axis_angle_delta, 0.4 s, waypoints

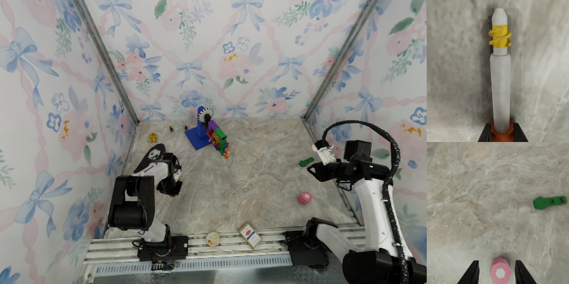R 228 -327 216, 55 14 -82, 25 -97 0, 33. L 228 292 18, -3 2 -100, -27 -96 -1, 18. Camera -123 113 859, 62 -3 -78, -5 -100 1

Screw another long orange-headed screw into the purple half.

right rotation: -0.44 0.80 -0.40 0.2; gripper: 3.4
left position: 0.0 -1.1 3.8; rotation: -0.70 -0.40 0.59 0.1; gripper: 0.0
